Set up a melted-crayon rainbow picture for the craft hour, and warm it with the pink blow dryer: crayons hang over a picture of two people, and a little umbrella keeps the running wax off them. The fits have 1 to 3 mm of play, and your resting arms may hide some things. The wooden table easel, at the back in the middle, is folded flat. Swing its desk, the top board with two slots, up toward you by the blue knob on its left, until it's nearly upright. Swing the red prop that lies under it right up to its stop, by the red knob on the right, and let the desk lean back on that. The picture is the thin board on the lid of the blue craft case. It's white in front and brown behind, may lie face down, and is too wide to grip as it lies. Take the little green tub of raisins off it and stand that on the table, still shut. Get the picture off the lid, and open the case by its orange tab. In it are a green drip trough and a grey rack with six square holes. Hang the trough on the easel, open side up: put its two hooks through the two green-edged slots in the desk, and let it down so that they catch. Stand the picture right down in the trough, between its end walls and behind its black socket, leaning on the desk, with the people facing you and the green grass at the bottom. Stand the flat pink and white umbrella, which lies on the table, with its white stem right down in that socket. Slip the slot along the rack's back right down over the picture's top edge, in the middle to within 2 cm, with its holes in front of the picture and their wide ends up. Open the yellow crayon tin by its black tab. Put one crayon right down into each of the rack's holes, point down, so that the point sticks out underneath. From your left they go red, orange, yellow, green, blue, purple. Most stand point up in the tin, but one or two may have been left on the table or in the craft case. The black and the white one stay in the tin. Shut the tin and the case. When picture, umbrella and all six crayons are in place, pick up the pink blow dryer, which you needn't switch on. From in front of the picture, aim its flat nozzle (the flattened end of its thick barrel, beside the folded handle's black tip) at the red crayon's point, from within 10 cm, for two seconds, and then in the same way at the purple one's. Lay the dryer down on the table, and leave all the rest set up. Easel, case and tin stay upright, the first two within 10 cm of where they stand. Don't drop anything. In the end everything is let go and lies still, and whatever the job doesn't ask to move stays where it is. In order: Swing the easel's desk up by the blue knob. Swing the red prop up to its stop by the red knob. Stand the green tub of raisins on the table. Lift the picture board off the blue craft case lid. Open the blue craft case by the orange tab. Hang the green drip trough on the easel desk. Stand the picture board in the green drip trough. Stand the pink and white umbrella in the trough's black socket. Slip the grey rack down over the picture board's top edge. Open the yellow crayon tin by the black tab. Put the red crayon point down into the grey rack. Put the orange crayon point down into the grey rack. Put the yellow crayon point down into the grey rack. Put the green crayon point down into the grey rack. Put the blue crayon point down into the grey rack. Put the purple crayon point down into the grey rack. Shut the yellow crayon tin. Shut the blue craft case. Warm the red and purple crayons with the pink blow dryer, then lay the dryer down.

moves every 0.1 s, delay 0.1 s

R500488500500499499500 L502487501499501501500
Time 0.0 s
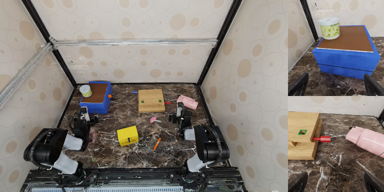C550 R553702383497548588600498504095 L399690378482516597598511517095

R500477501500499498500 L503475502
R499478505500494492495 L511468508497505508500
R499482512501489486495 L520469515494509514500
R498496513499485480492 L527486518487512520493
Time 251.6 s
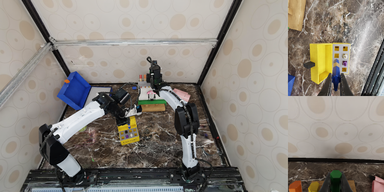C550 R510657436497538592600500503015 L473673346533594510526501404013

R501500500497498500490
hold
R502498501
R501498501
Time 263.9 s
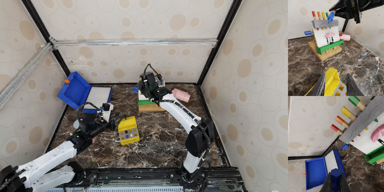C550 R490646399469553579556577471013 L465662354568524569573477436033

R524485525518501488490 L498528487485501517500
R525483528519501486490 L499532485483501520500
R530485532521502483490 L501535482482503523500
R535486536521504481490 L500537482481503525500
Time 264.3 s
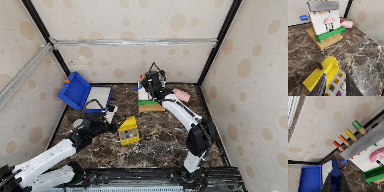C550 R498643406476543587565574481013 L466667350565542563574479437032

R534488537521504480490 L496540480481504527500
R531491538520504479490 L495541479481504527500
R530496539518505477490 L494539478482505528494
R530501540516506476490 L493538478483505528494
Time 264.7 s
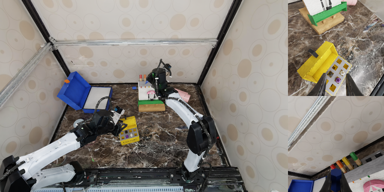C550 R509637416487528595575565491013 L468676345556566550575484436031

R531500539515507476490 L493536478484506528500
R530497537514508477490 L491534478485506528500
R521494527512506483490 L490526483489505522500
R518492524511505485490 L489523484491504520500
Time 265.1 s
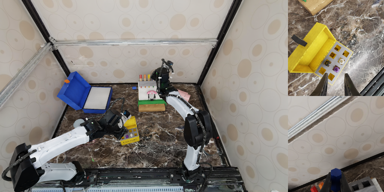C550 R519640427499519598587549491013 L469685339542583536574492433027

R516490521511504486490 L489520486492504518500
R516492522511505487490 L492518487492504517500
R513497518508504490490 L492515490494503514500
R508504513506502493490 L491511492496502511500
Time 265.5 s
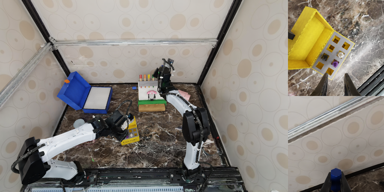C550 R524638432506510599592539490013 L468689336532591528572497430027

R503506508504501495490 L491507494497502508500
R502508506504500497490 L492505496498501506500
R501514506502500497490 L494505497498501506500
R501521506500500497490 L494506497498501505500
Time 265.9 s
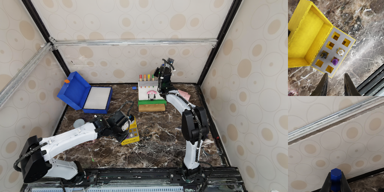C550 R525636434508505600593537491013 L467690335528592526571498430027

R501525506499500497490 L495505497499501504500
R501527506499500497490 L496503498499501503500
R501523505499499497490 L498502498
R501519505499499497490 L499501499
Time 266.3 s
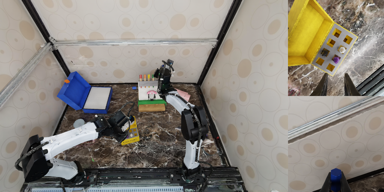C550 R525639434508505600593536491013 L466691334525594525571500429027

R501516505
R501515505
R500515505
R500516505
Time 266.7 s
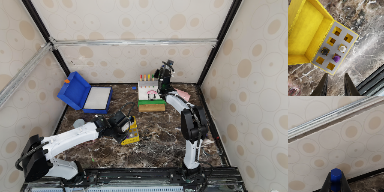C550 R525640434509504600593536491013 L466692334524594525570501429027

R499515504
R498511502
R498503501
R498498500
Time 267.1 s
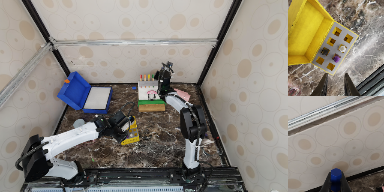C550 R526644435509506599594534490013 L466692334524594525570500429027

R499496500
R499498500
hold
hold
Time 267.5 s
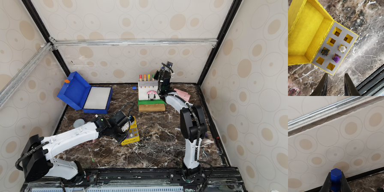C550 R525644435508505600594534491013 L466692334524594525570500429027

hold
R497503499 L503510504
R494508498 L505520507
R493512498 L506526508
R493517498 L505529507
R491518499 L504526506
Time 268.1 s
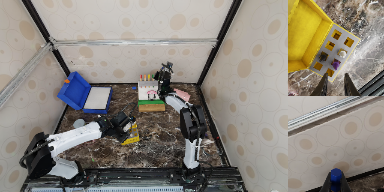C550 R525645435508505600594534491013 L468696335524594524570501429027

R490518498 L505524507
R491512498 L504517505
R495507498 L501512503
R497503499 L499506502
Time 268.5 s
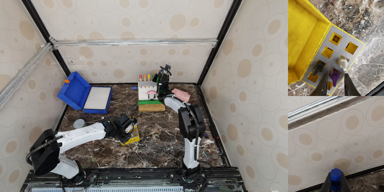C550 R523649435507506600594534492013 L469702337524594524570501428027

R498503499 L498505500
R497506498 L496506499500499500492
R495509498 L496506499500499500492
R494511498 L496505499500499500485
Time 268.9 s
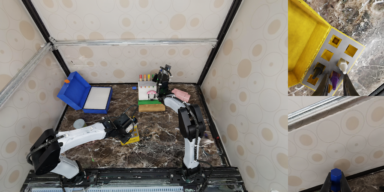C550 R523649435507504600594534492013 L470703337525594525570501428022

R493513498 L498502500500499500487
R494514497 L499499501500499500489
R494516496 L499499501500499500490
R494518495 L499485500500499500494
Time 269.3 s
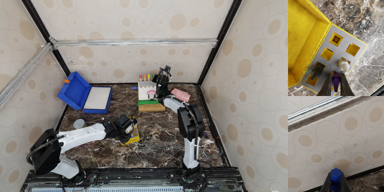C550 R524650434509503600593535491013 L469704337524594525570501429015

R495520494496499499490 L499471500500500500494
R495519495495499499490 L500456500500500500494
R494519496494499499490 L499446499
R494518497494499499490 L498457498
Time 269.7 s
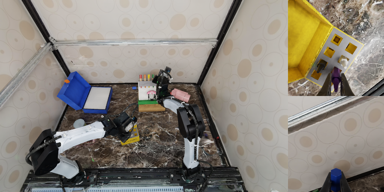C550 R524650434509500600593536492013 L469697338524594524570501429015

R494519498491497496490 L497458498
R495519500488496493490 L497459497
R495519500488496493490 L497463497
R494519500486495491490 L497464497
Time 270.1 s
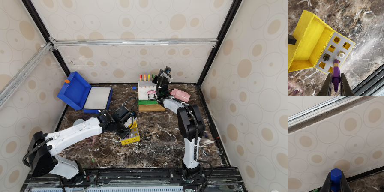C550 R524650434509500600593535491013 L470685338525594525570501429015

R494519500485495491490 L495469496
R493519500485494491490 L494471495
R494518499486494492490 L495475496
R494518500485493491490 L495483495
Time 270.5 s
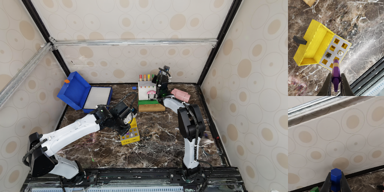C550 R522651434507506600595529492013 L470677338525593526570500429015

R493517500484493490490 L495490496
R493517501483492488490 L496494496
R494516501483492488490 L497494497
R494515501483492488490 L498494498
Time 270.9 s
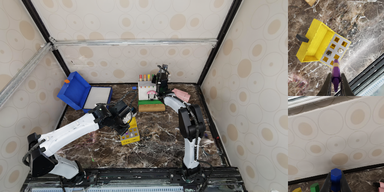C550 R521653435502515599598521494013 L469675338524594525570501429015

R494514501483493488490 L499494499
R494512502485493488490 L499494499
R494512502485493489490 L500495500
R495512502485493489490 L500497499
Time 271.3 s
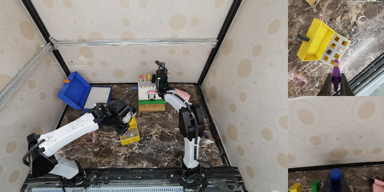C550 R519655436498527596599510499013 L469674337524594525570501429015

R494512502485493489490 L500498500
R496511500488495492490
R498510498492496494490
R500509497494498497490
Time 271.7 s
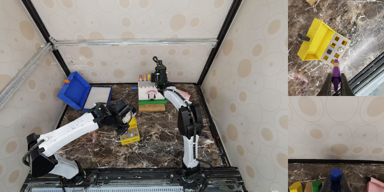C550 R518656437496537593600501503013 L469674337524594525570501429015

R500505498496499498490
R500504499497499499490
hold
hold
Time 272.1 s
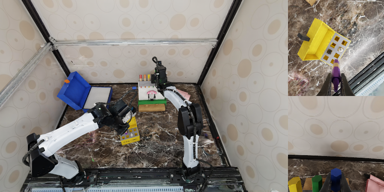C550 R517658436496540592600500505013 L469674337524594525570501429015

R501498500
R501497501
R501497501
R501498501
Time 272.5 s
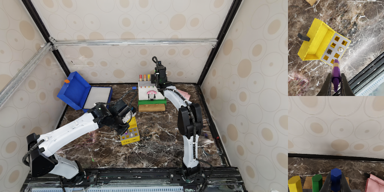C550 R517658436495541591600499506013 L469674337524594525570501429015

hold
hold
hold
R500503499 L500493506505499494490
R500505497 L499486512509498490490
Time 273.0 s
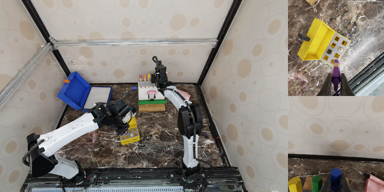C550 R517658436495541591600500506013 L469673337524594525570501429015

R500507496 L499479518514498485490
R500509495 L499477522517498483490
R499508494 L501478524519498482490
R499511493 L504478526520498482490
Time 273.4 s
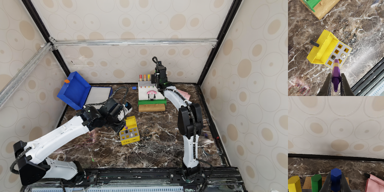C550 R517659436495541591600500506013 L467666342536585538573500431015

R499511493 L505477527521498482490
R499511494 L506475528522499482490
R499511494497500499514 L506476529523499482490
R499512494497500499511 L506476529524498482490
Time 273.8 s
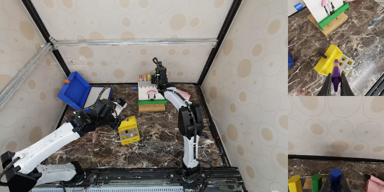C550 R517659436495539592600500506013 L467660348548569554575500434015

R499511494497500499509 L507476529524499482490
R499509495 L507476529525499482490
R500500484 L506476529527498482490
R501491474 L506476527528499482490
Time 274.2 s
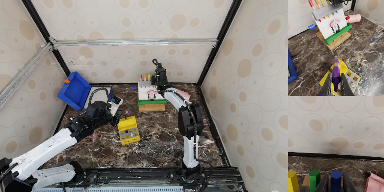C550 R518662435495541591600499506024 L466656356554550568577502437015

R498482463500500504500 L505475526528499482490
R493479457499500507500 L503473527529498482490
R485477461499499515500 L503473525530498482490
R480476465499499522500 L503476524531498482490
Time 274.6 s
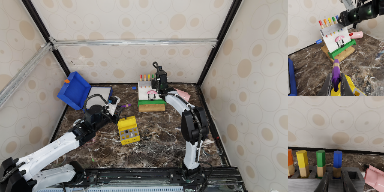C550 R517661425493543590600501507024 L466653363557526578580505440015

R477478469497499527500 L502480524531498483490
R474481469496498529500 L500479522531498483490
R472482469494497530500 L498475519531498484490
R471482468493497530500 L497472514531498484490
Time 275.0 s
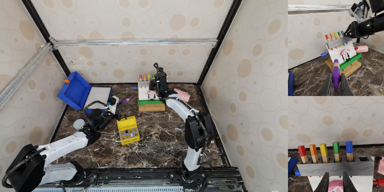C550 R511657416483544588597523507024 L466653372555501584583507445015

R471481467492497530505 L497473506525499487490
R471481467491497530505 L497476498518500491490
R471482466490497530505 L497480493513501494490
R472483466489497529500 L497488494508501497490
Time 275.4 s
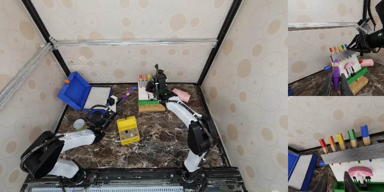C550 R502654408469545584587548507028 L466648376552480583585509449015

R472484466487497528500 L498497495505501499490
R472483466486497528500 L499502496
R472483466485497527500 L500504497
R473483465485497527500 L501504499
